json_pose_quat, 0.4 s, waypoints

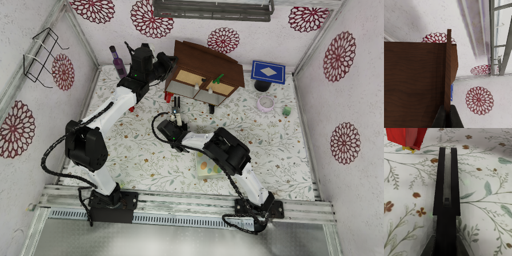R 387 71 14, 83 8 -55, 10 -100 0, 20. L 507 75 311, 79 -55 -26, 1 -40 92, 6. Camera -122 -21 935, 46 1 -89, 5 -100 1
{"right": {"position": [0.387, 0.071, 0.014], "rotation": [0.021, -0.880, -0.043, -0.472], "gripper": 0.020}, "left": {"position": [0.507, 0.075, 0.311], "rotation": [0.487, 0.753, 0.247, 0.367], "gripper": 0.006}}

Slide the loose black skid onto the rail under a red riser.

{"right": {"position": [0.390, 0.072, 0.012], "rotation": [0.024, -0.882, -0.044, -0.469], "gripper": 0.008}, "left": {"gripper": 0.000}}
